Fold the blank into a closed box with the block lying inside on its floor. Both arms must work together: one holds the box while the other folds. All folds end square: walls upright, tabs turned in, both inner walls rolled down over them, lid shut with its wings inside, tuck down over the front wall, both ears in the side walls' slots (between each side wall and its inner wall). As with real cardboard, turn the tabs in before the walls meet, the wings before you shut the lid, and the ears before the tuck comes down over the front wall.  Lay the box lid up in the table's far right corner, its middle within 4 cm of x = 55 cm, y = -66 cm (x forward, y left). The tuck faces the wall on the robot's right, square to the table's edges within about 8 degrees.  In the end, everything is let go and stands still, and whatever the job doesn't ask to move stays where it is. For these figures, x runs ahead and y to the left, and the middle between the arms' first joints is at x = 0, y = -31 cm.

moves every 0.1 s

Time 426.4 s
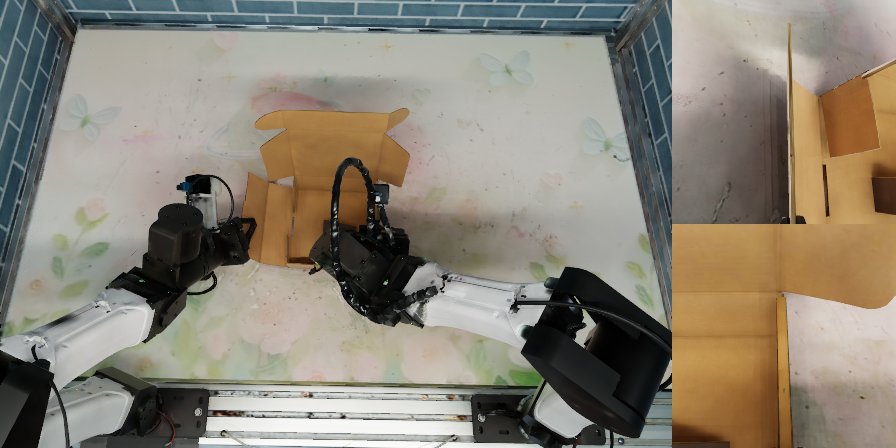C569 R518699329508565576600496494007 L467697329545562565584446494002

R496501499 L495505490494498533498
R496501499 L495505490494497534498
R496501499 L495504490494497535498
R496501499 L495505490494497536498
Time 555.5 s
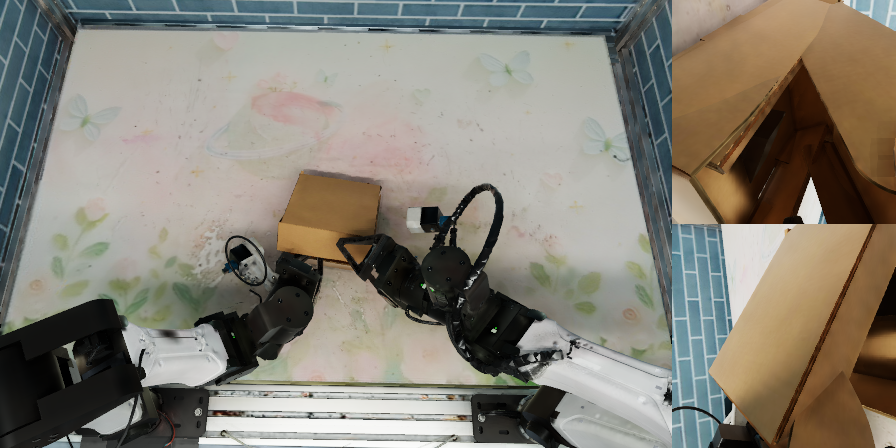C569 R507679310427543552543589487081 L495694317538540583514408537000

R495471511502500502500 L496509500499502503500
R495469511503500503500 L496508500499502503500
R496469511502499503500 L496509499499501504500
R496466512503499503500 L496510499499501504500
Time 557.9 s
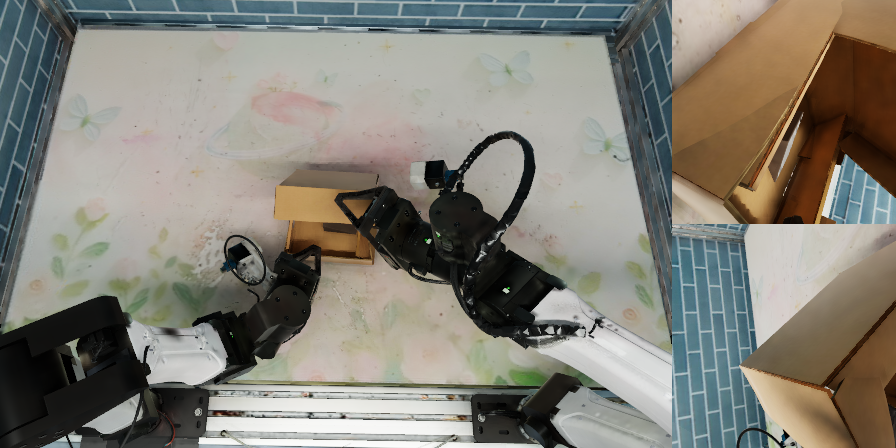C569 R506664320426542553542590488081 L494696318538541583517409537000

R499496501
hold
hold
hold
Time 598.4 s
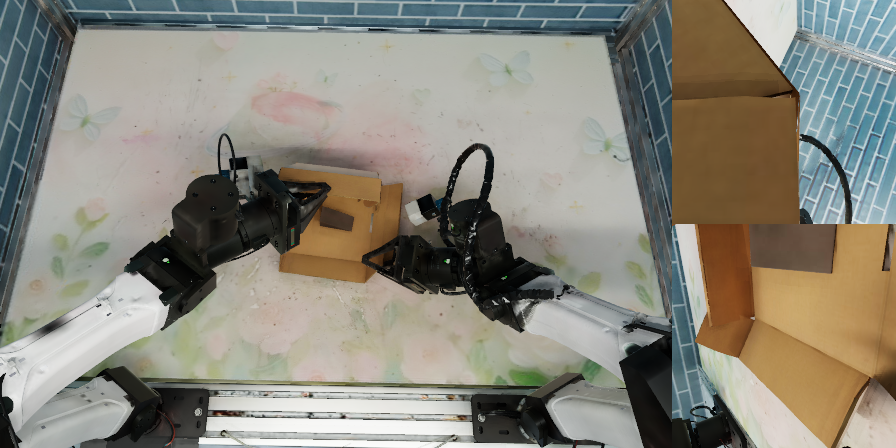C569 R515694310417553518553585493045 L499660328578530555505409542002

R491496507499503498500
R490496506499503499500
R492497506499503499500
R494498506500503499500
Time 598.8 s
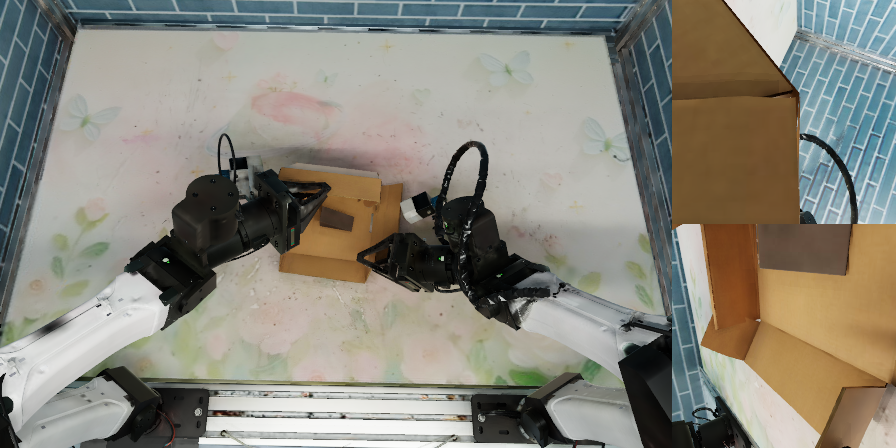C569 R513693311417554518553584493045 L499660328578530555505409542002

R495498506500503499500
R496498506500503499500
R496498506500503499500
R496498506
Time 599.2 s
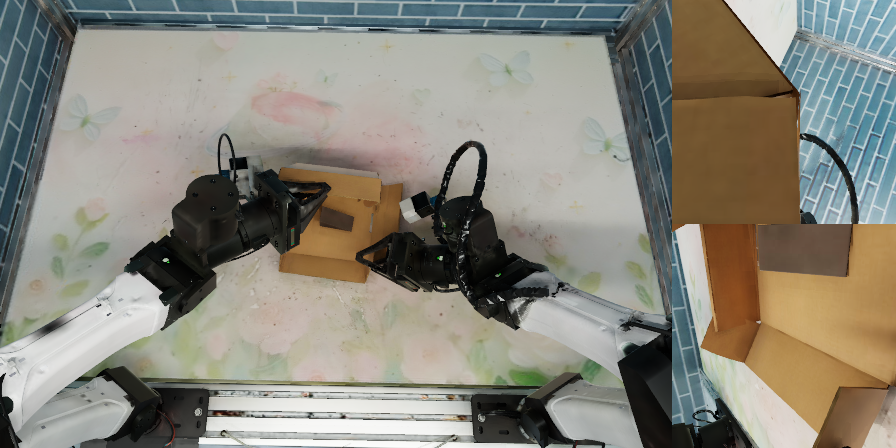C569 R513693311418554518553584492045 L499660328578530555505409542002

R497498505
R499499503
R500500502
hold
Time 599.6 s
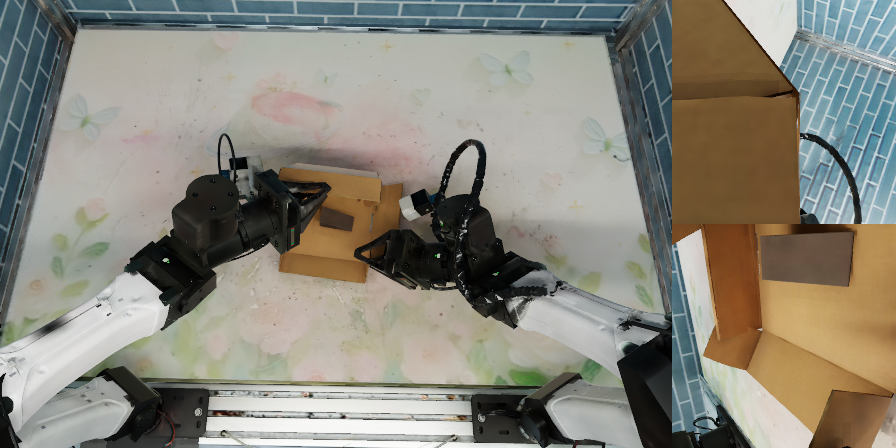C569 R512693312419555520554584491045 L499660328578530555505409542002

hold
hold
R498500500
R497500500
R497499500
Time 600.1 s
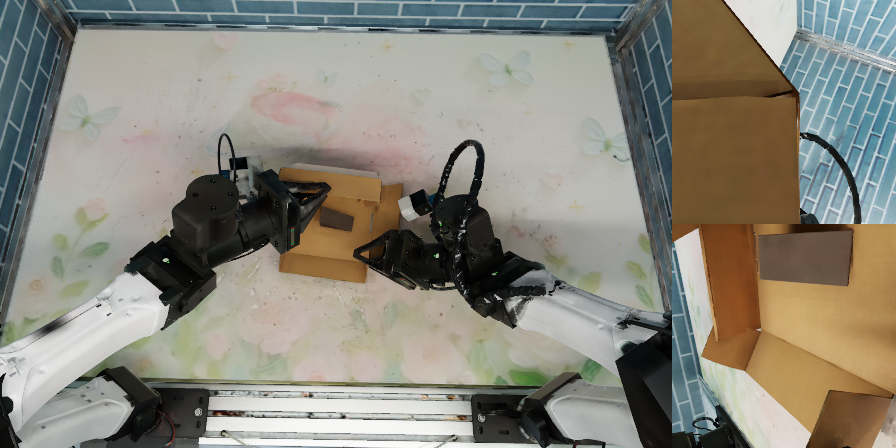C569 R512693312419555520554583491045 L499660328578530555505409542002

R498499500
R499498500
R499498501
R499498501
R499498501
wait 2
R508499497
R516499495
R525500496
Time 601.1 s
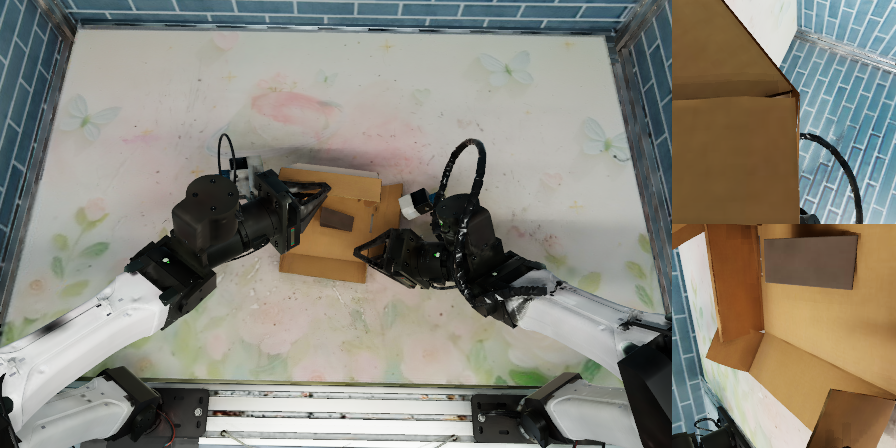C569 R512692313419554521554584491045 L499660328578530555505409542002

R533503496
R537508498499497499500
R539511499498496499500
R535512503497495499500
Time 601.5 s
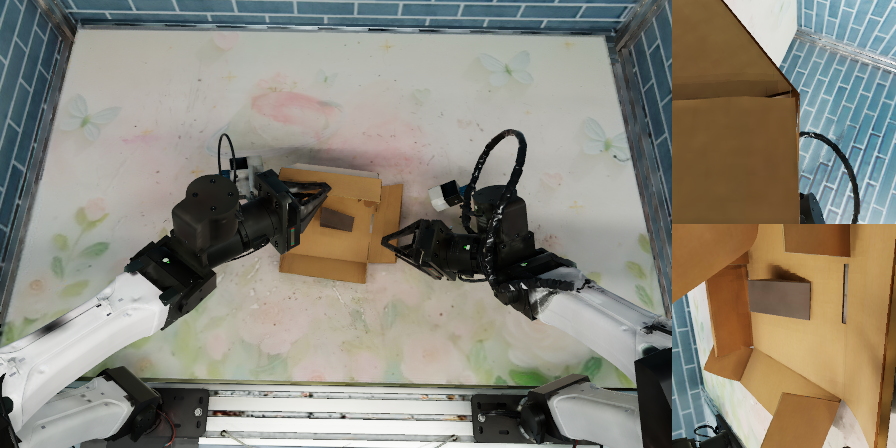C569 R525692317420554525553584490045 L499660328578530555505409542002

R530511506497494500500
R519512512498493500500
R512512512499493501500
R505511508499494501500
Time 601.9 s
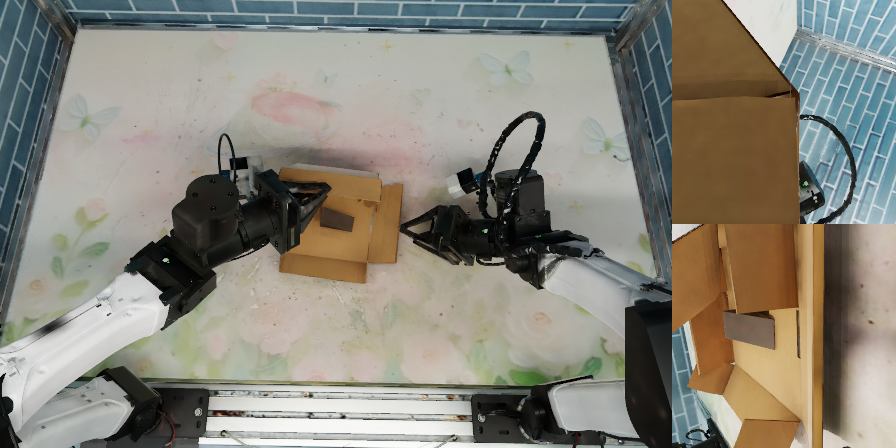C569 R532696324420555523555583490045 L499660328578530555505409542002

R502510505499495502500
R501508505499496502500
R501507505499497502500
R501505506499498502500
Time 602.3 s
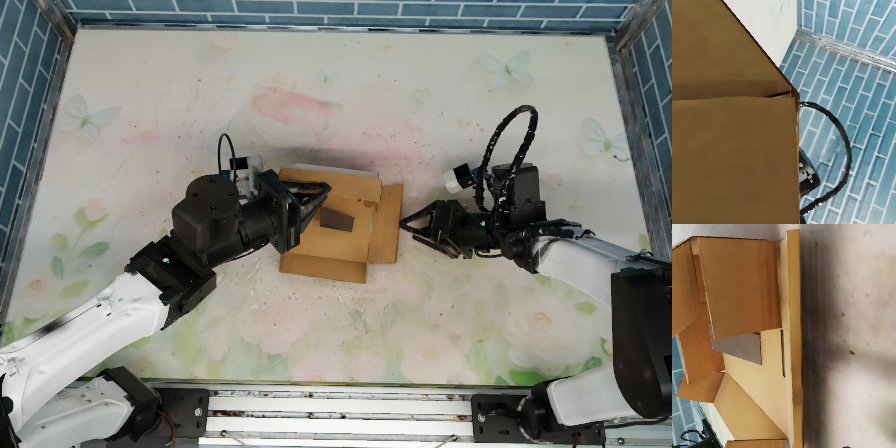C569 R532699327420556521555583490045 L499660328578530555505409542002

R501502503
R500503500
R499505497
R499508495
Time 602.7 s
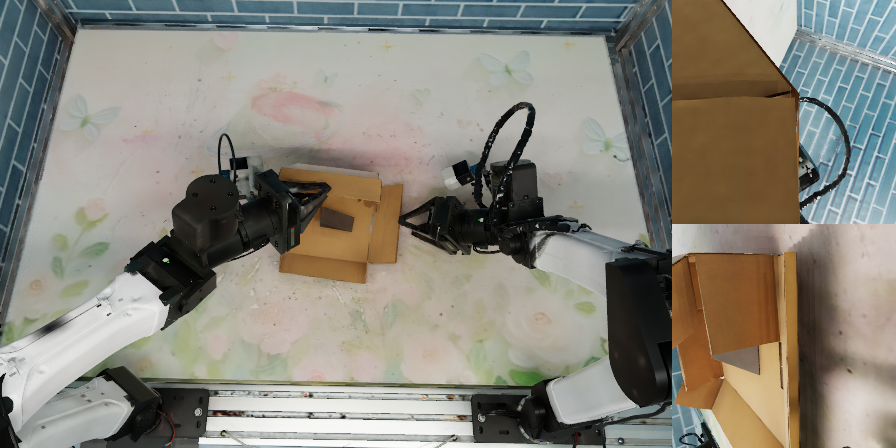C569 R531700329419555521555583491045 L499660328578530555505409542002

R498509494
R499508493
R500507491498498501500
R501506490497498501500
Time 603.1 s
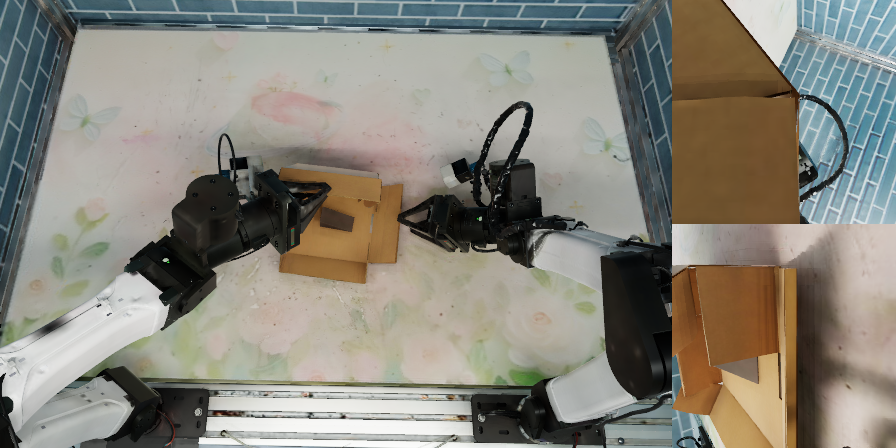C569 R531701330419554523554584493045 L499660328578530555505409542002

R501506489496498501500
R501506489496498501500
R501506489496498501500
R501506489497499501500
R501506490497499501500
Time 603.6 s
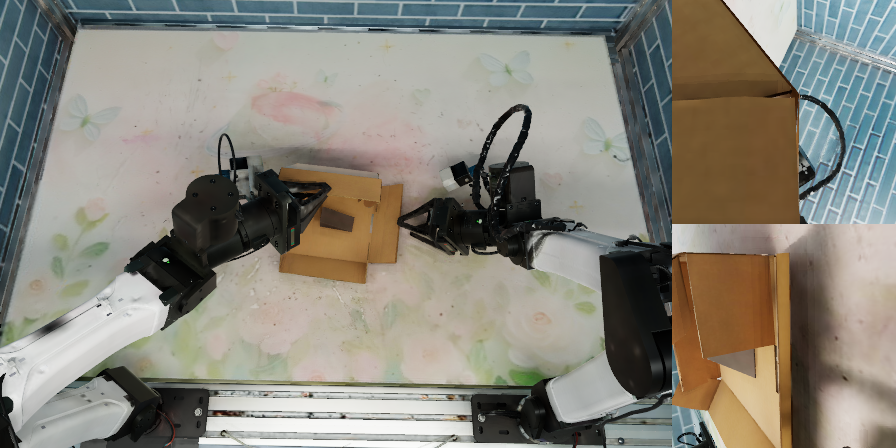C569 R531701329419554521554584492045 L499660328578530555505409542002

R501503494
hold
hold
hold
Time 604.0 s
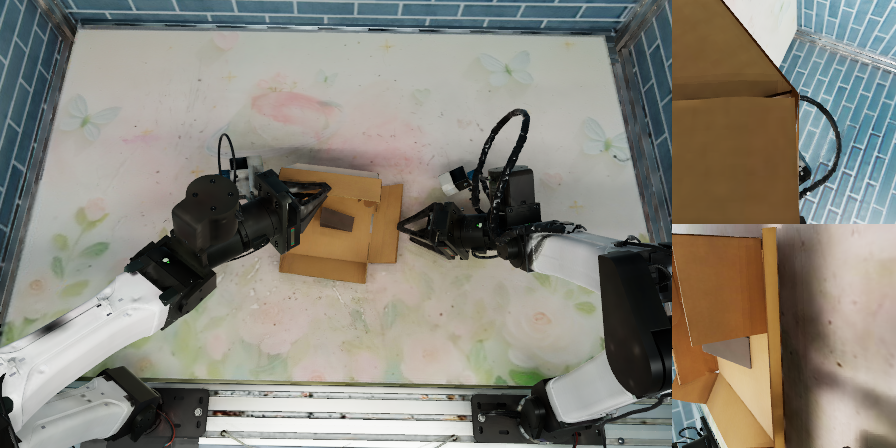C569 R531702327418554519553584491045 L499660328578530555505409542002

hold
R494499503
R488499505
R484497506
R481494508
R483489511502503499500
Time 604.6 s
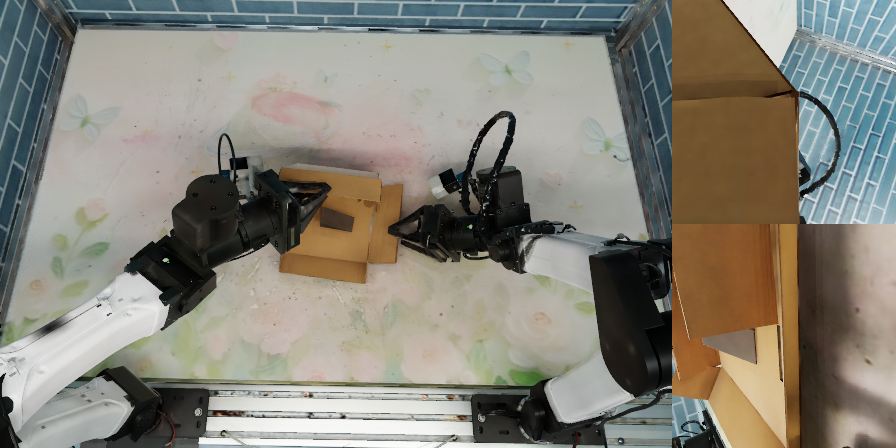C569 R526702326417554516553584491045 L499660328578530555505409542002

R486486512503504499500
R487484512503504499500
R486481512503504499500
R484478514504504499500
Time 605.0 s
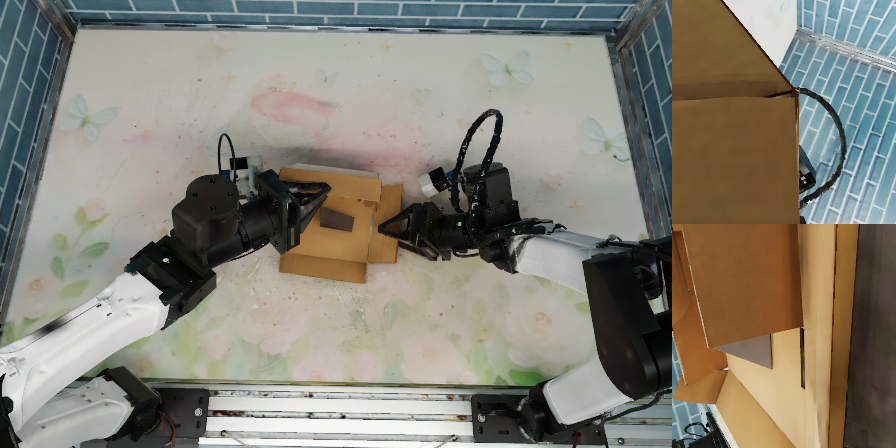C569 R522701326418554515553584490045 L499660328578530555505409542002

R483477515504504499500
R485480514504504500500
R487482513504504500500
R490483512504504500500
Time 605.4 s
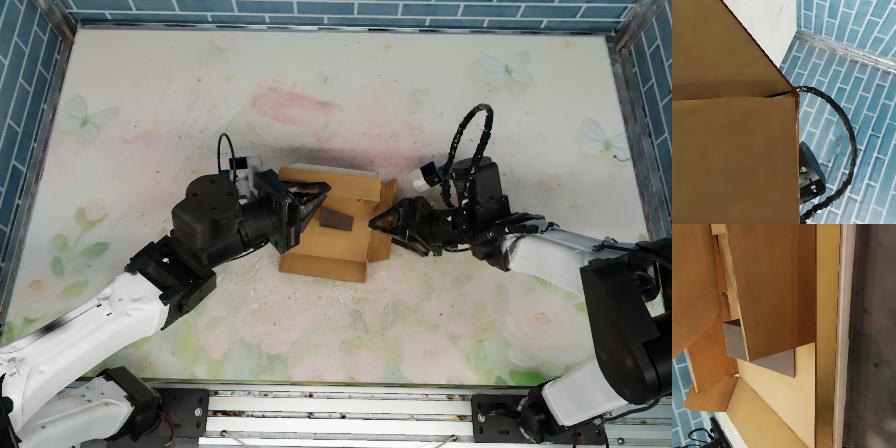C569 R519699327418556516554583489045 L499660328578530555505409542002

R490483511505503501500
R489482510505503501500
R489482510505502501500
R490482511506502501500
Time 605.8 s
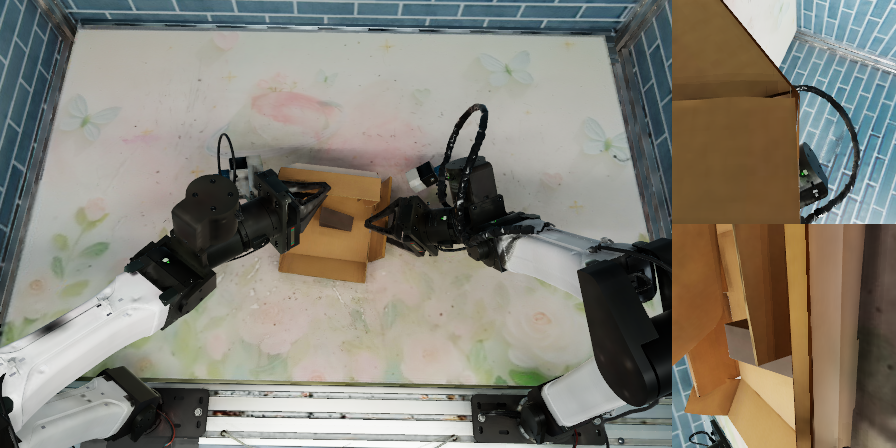C569 R517699327419556516555583488045 L499660328578530556505409542002

R492482511506502502500
R494484511506503502500
R495484511506503502500
R495484511506502502500
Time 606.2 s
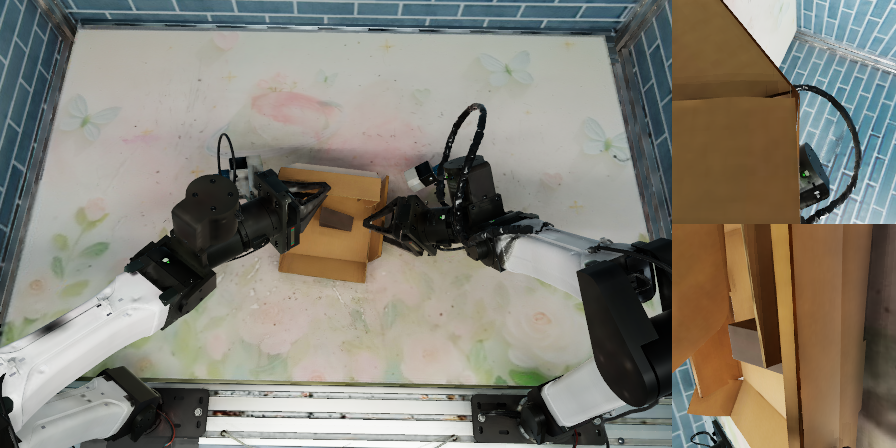C569 R517699327419556516555583487045 L499660328578530556505409542002

R495484510506502502500
R495484510506502502500
R496486510506501502500
R497489508505501501500
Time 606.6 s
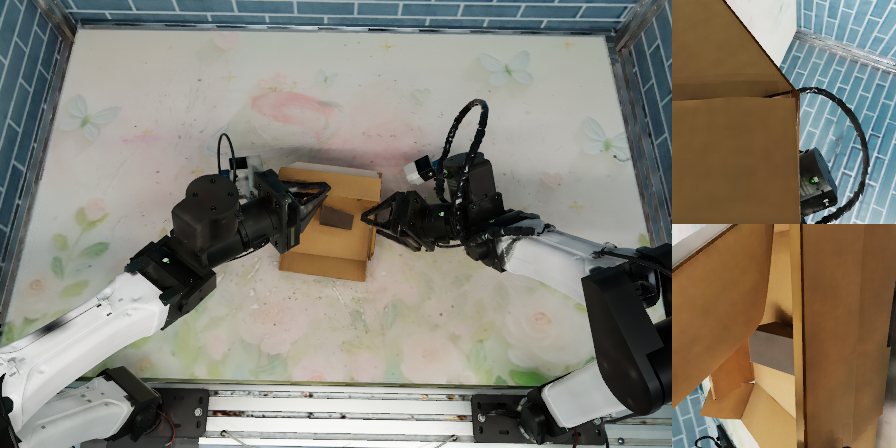C569 R515695329418554519554584490045 L499660328578530555505409542002

R500496505
hold
R502504498
R502505498
R502505498
R501505498
R501504498
R501504498
R501504497
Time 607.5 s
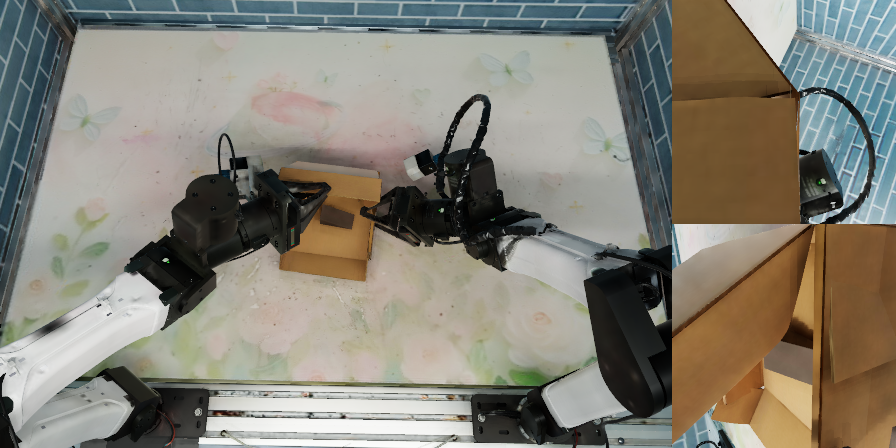C569 R515694330418554521553584492045 L499660328578530555505409542002

R501504497
R501504497
R507503496
R513502494
R518500491
R520497488
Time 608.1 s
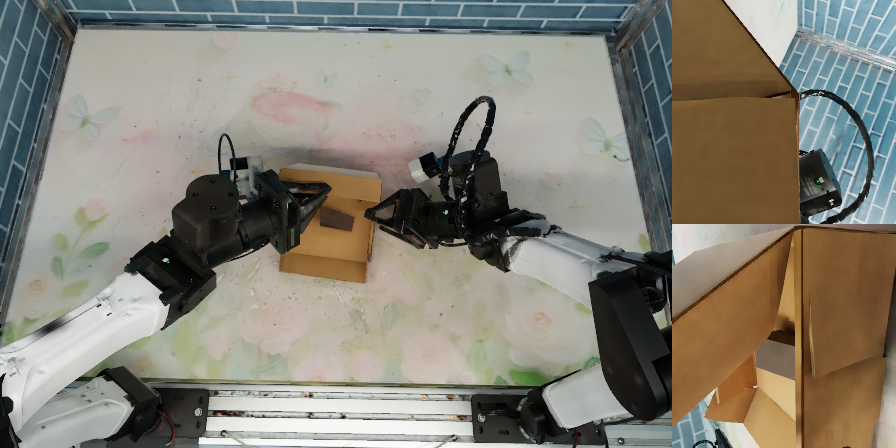C569 R518694329419555521555583491045 L499660328578530555505409542002

R518494481
R514492474499497502500
R512493470498497502500
R510494472498498502500
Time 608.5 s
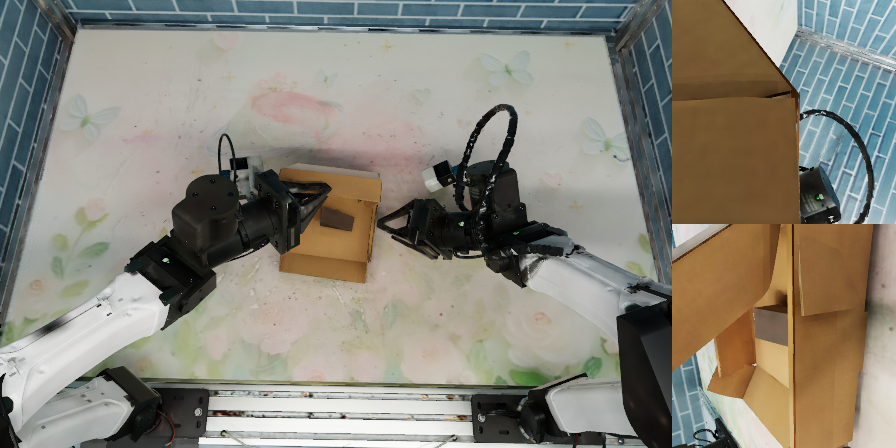C569 R522692324419555522555583492045 L499660328578530555505409542002

R509496476
R508498479
R506500485
R506497484
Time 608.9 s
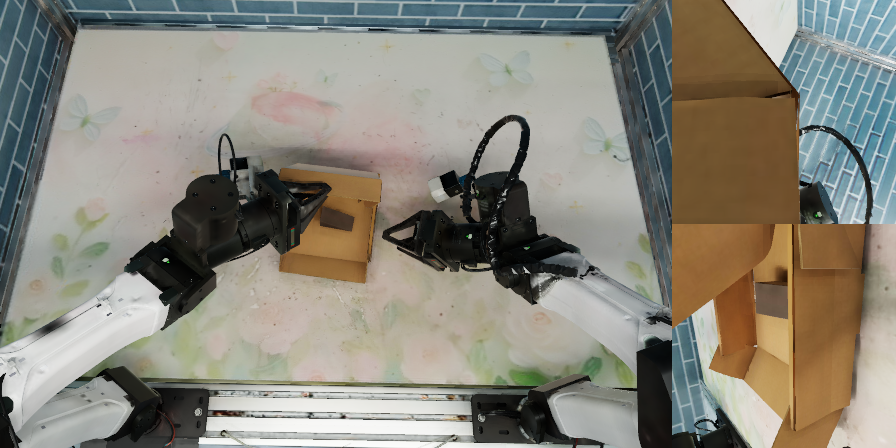C569 R524690319419555522554584492045 L499660328578530555505409542002

R506493481
R505494483
R503497488
R502503492497498501500
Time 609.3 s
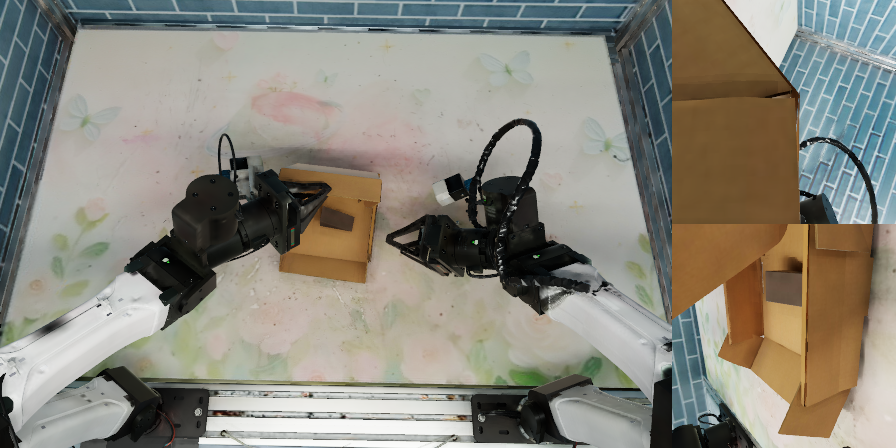C569 R525687316419554522554584493045 L499660328578530555505409542002

R502505492497498500500
R501504493497498501500
R501503494
R501503495
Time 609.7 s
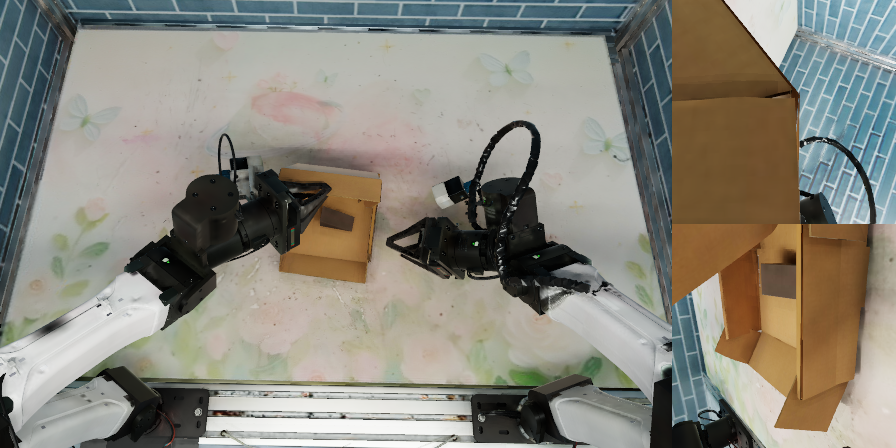C569 R525687315419554520554584492045 L499660328578530555505409542002

R501502497
R501502498
hold
hold
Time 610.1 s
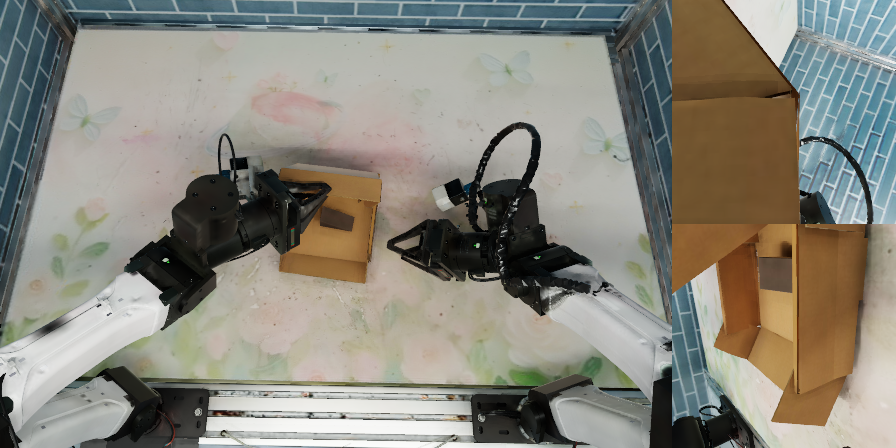C569 R525688314418554519553584492045 L499660328578530555505409542002

hold
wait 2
R499506510500501498500
R499511520500501496500
R498515530500501494500
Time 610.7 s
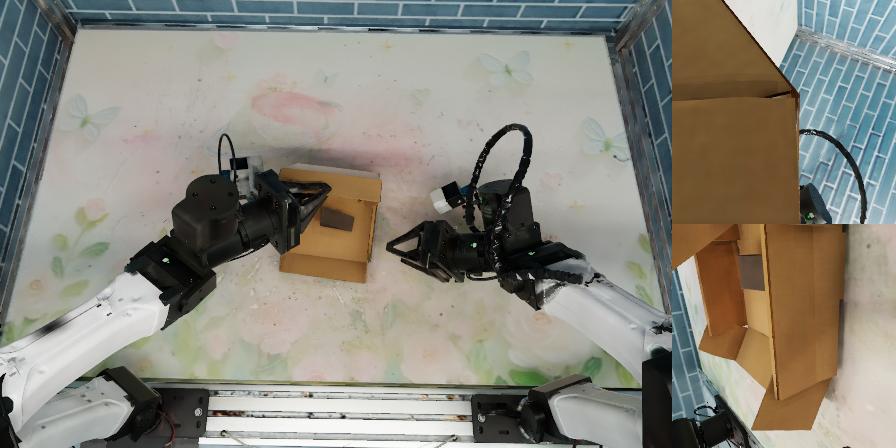C569 R525692315419557516555582488045 L499660328578530555505409542002

R496511540504501494500
R496510542505501494500
R497511540505501493500
R498507530505502494500
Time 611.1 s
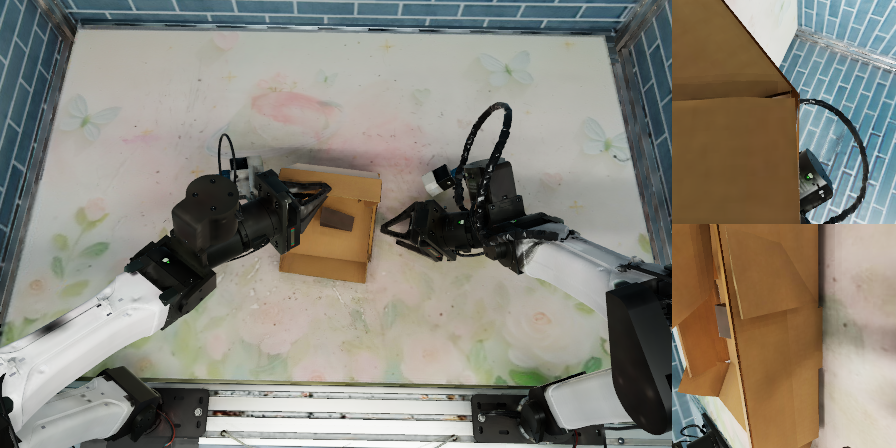C569 R524697325422561515559580488045 L499660328578530555505409542002

R496504525505502496500
R494505521505502497500
R491507521504501498500
R489507520505501498500
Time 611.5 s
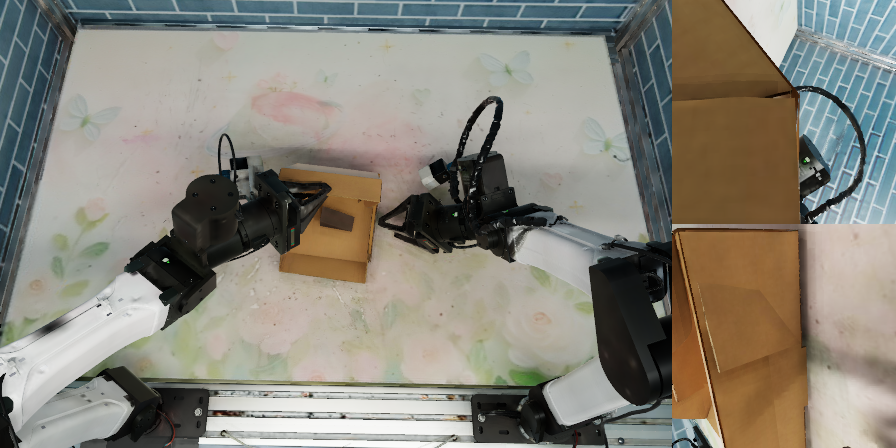C569 R523701329424563516561578487045 L499660328578530555505409542002

R490502516505501499500
R489500514505501499500
R489499514504502499500
R488500515504502499500
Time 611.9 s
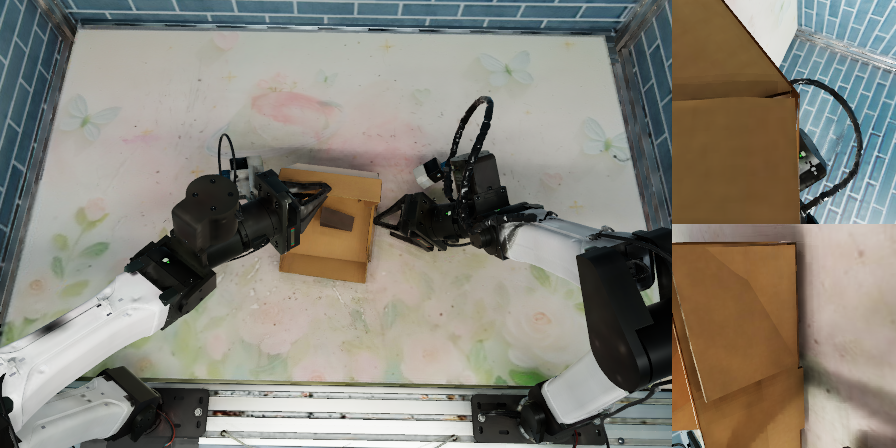C569 R522703330424563516562578489045 L499660328578530555505409542002

R490498513503502499500
R490498511503502500500
R490498509503502500500
R489499507503502500500
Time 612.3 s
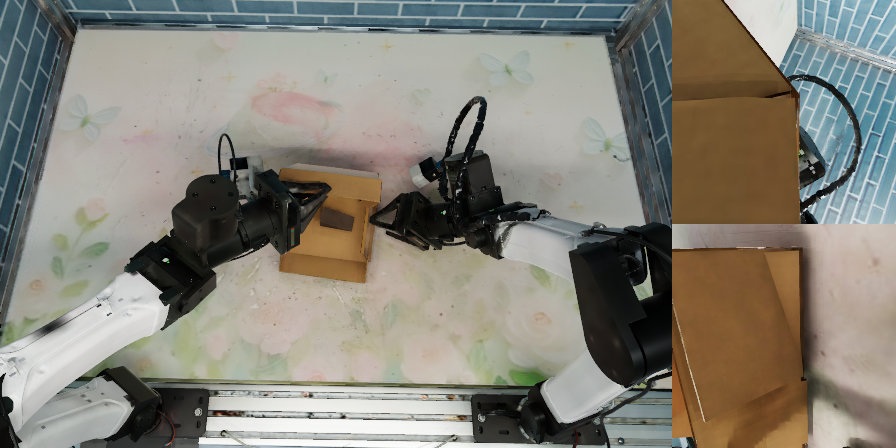C569 R520704331424563517562578489045 L499660328578530555505409542002

R491498507503502499500
R493498507503502499500
R495499506502502499500
R496499506502502499500
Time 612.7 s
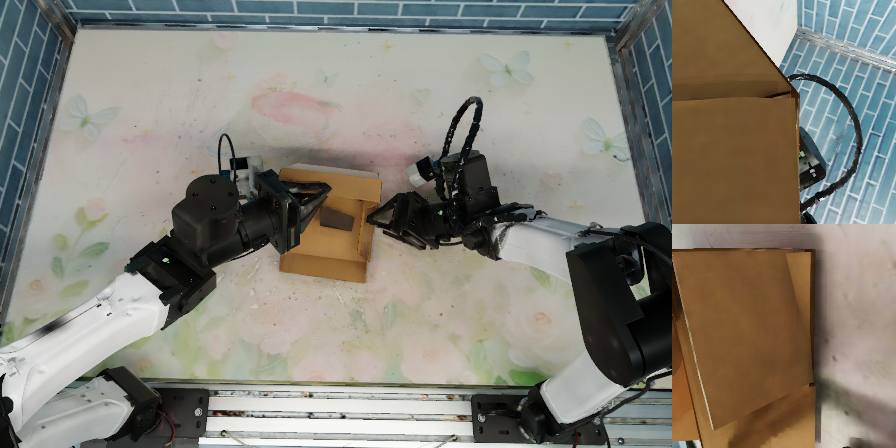C569 R519704331424563517562578490045 L499660328578530555505409542002

R496499506
R496499506
R497499505
R498498505
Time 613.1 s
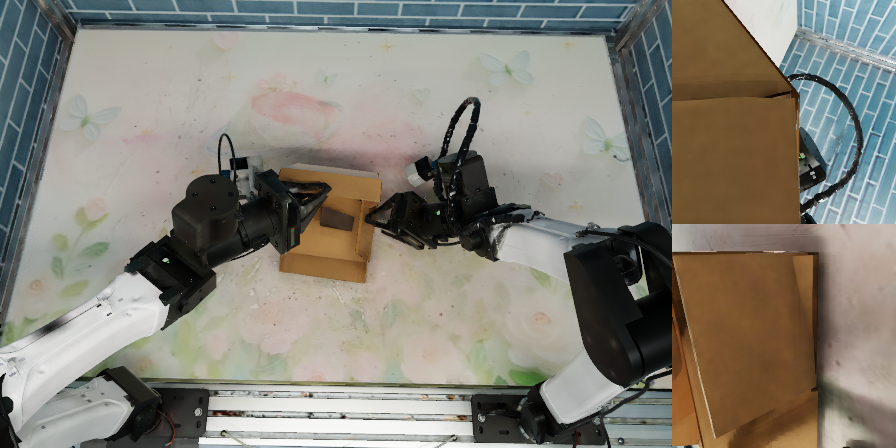C569 R518704331425563518562577490045 L499660328578530555505409542002

R499498505
R499498504
R499498502
hold
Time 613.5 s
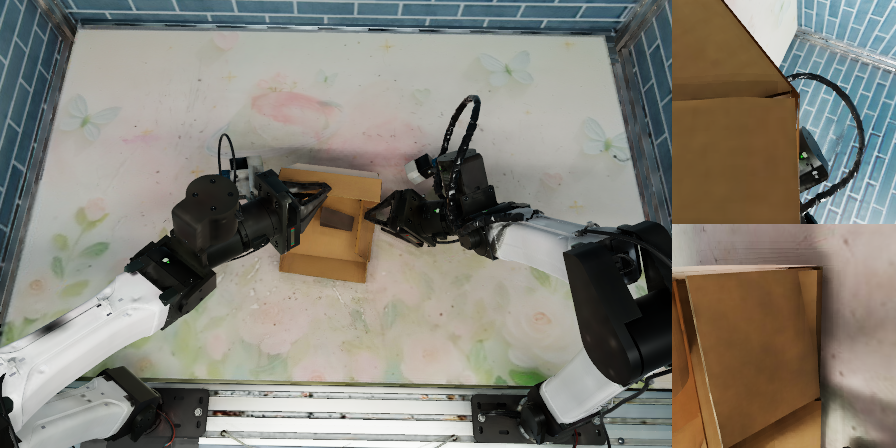C569 R518704332425563520563577490045 L499660328578530555505409542002

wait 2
R505498498
R510496496
R512493495501501499500
R513490493502502497500
R512485491504504494500
R512484490506506490500
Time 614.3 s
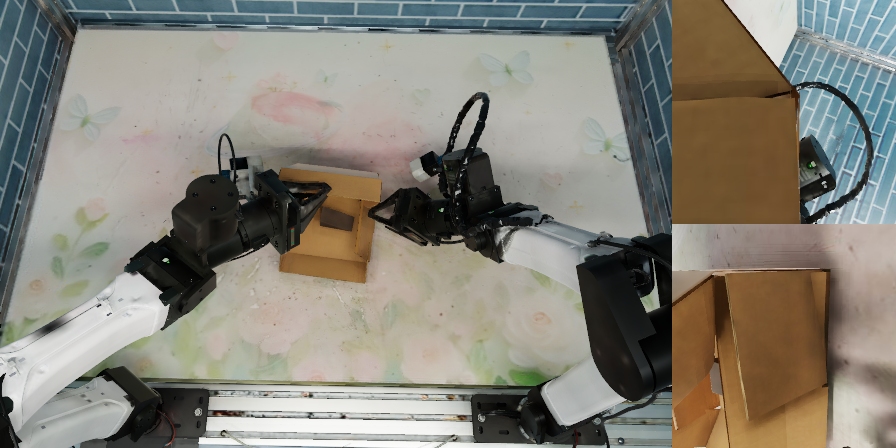C569 R520701332426564522563577491045 L499660328578530555505409542002

R510486489506507488500
R507490487506508486500
R504498489505511484500
R503504491506513483500
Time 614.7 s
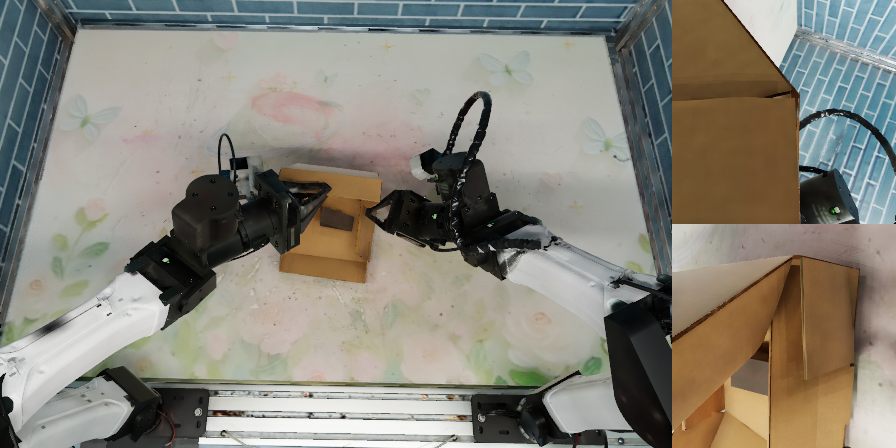C569 R518694330436569534572569495045 L499660328578530555505409542002

R502508492507514482500
R503509492508515482500
R503507494507514484500
R505506496506513488500
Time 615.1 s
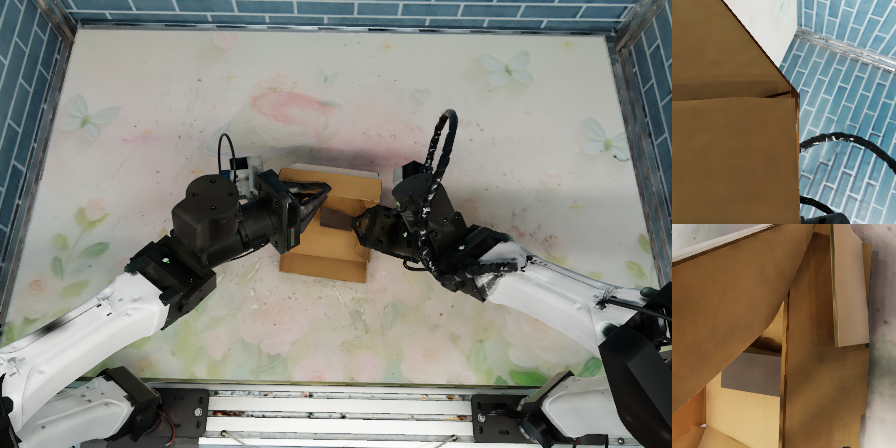C569 R513696327450575543581558494045 L499660328578530555505409542002

R509504500504511491500
R510504501503509494500
R508506500501506496500
R505507497501504497500
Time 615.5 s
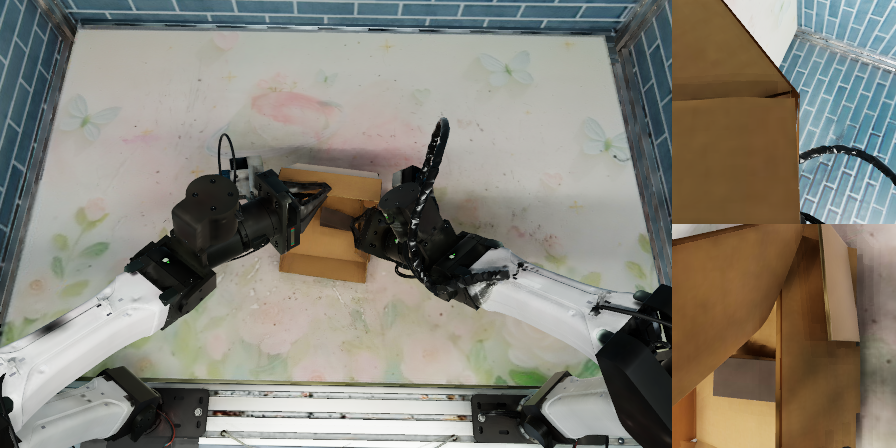C569 R513696327456576548583555491045 L499660328578530555505409542002

R503509495500503498500
R502511494500503498500
R505511495499503498500
R507510497499503497500
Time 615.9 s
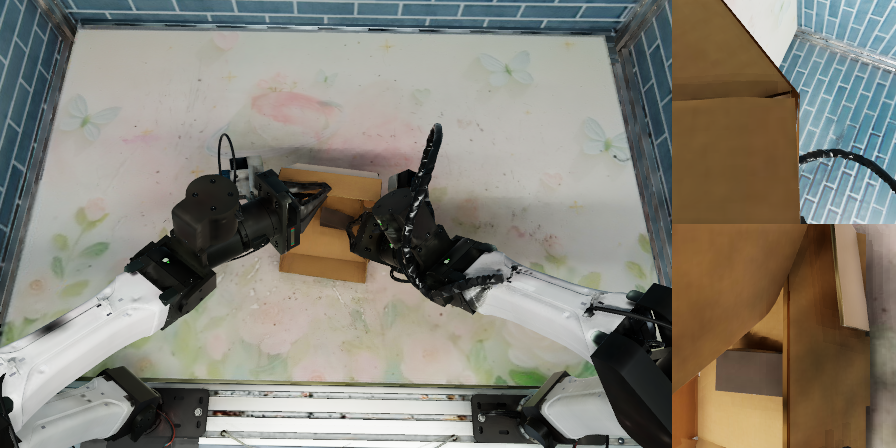C569 R512697326456575549583555491045 L499660328578530555505409542002

R508508498500503498500
R508508499500502498500
R508508498
R508508498
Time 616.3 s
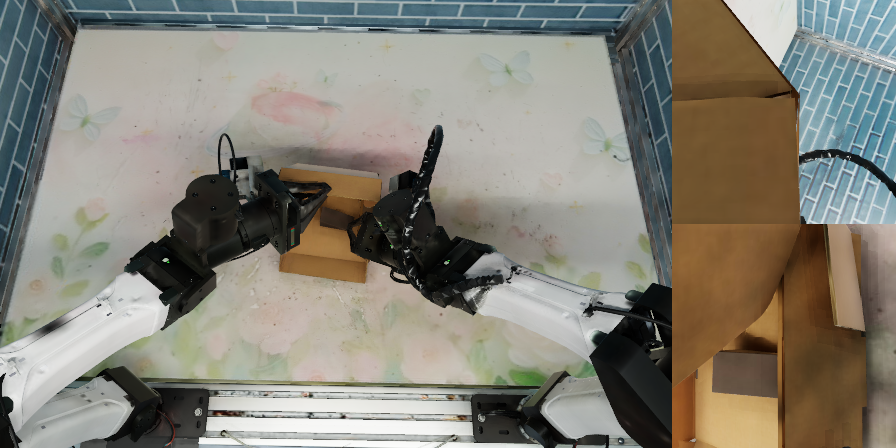C569 R512698325457576549583554490045 L499660328578530555505409542002

R507506498
R504503500
R502501501
hold
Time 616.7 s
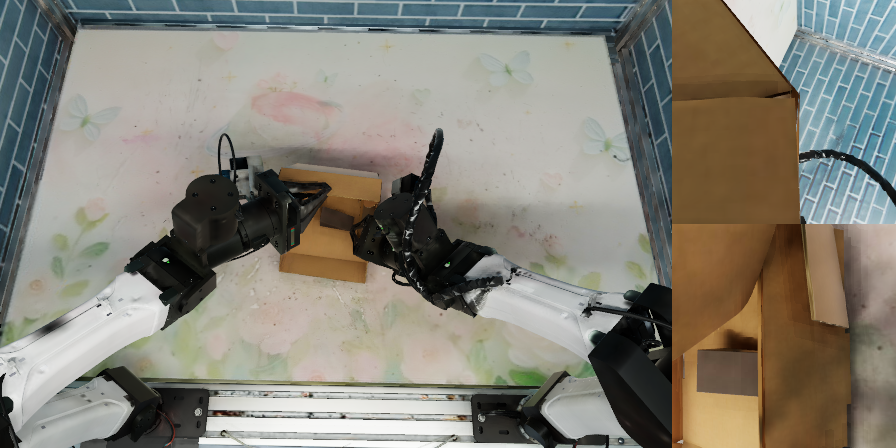C569 R513699325458576549584553489045 L499660328578530555505409542002

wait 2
R499500502499500501500
R497500505498499503500
R496500507498499505500
R495499508498498507500
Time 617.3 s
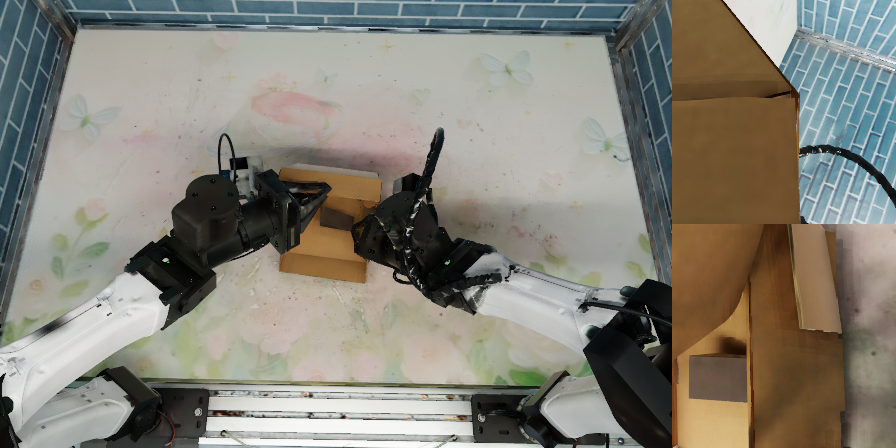C569 R514700326458576549583554488045 L499660328578530555505409542002

R494497509498497508500
R493497508498497509500
R494498505498496507500
R495498502499496505500
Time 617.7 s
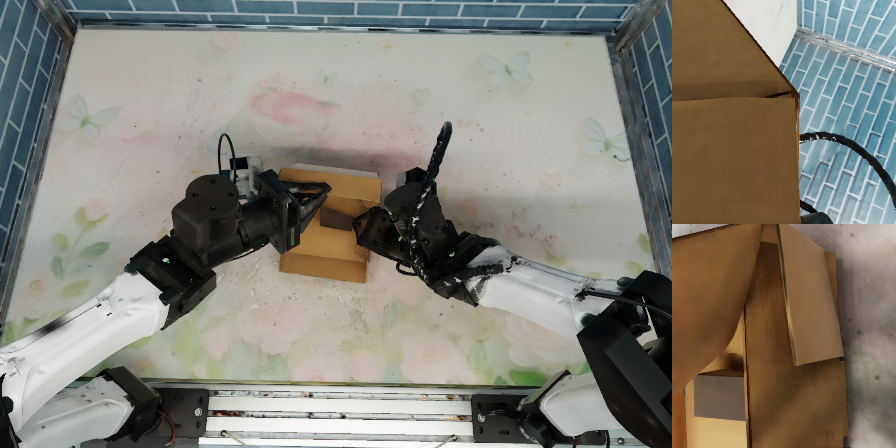C569 R514700329454575548580558487045 L499660328578530555505409542002

R495501501499496503500
R496504500499497502500
R497508500499497501500
R498509499499497501500
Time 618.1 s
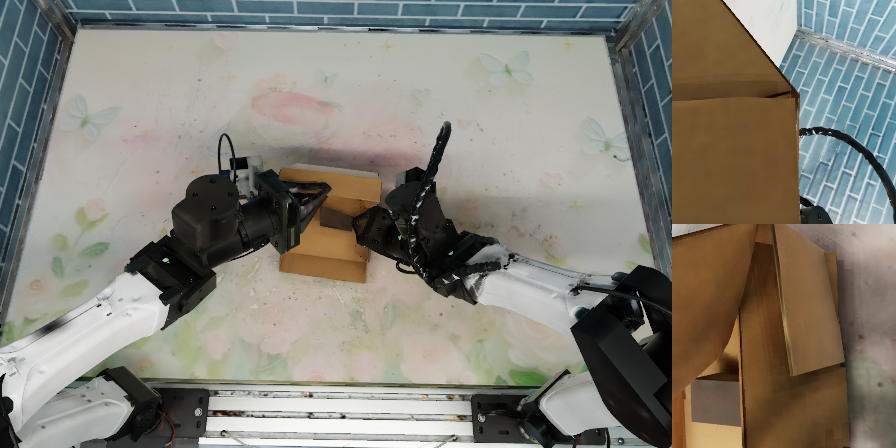C569 R514701329453574548580559487045 L499660328578530555505409542002

R501506498500497502500
R505502497500497502500
R506499497500497501500
R509498496500497500500
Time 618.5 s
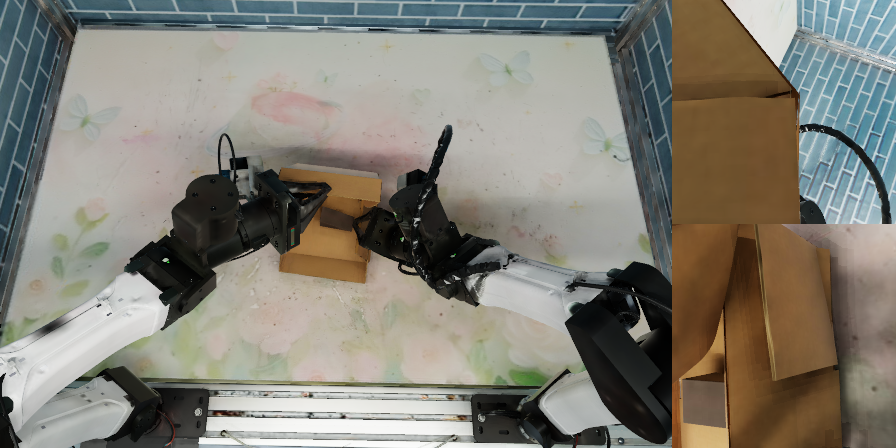C569 R514703329451573547578561488045 L499660328578530555505409542002

R512497495
R513497494
R511499494
R510499495498498499500
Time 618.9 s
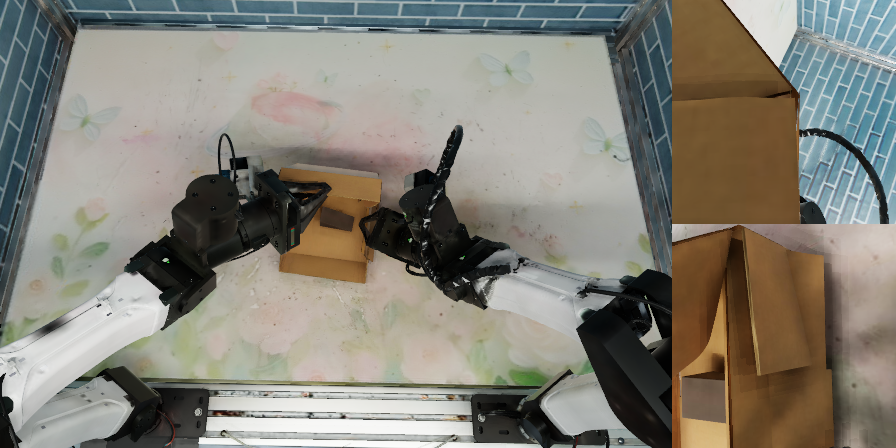C569 R517702329451572548578561488045 L499660328578530555505409542002

R510499495498498499500
R510499496498498499500
R508500495498498498500
R506500495498498498500
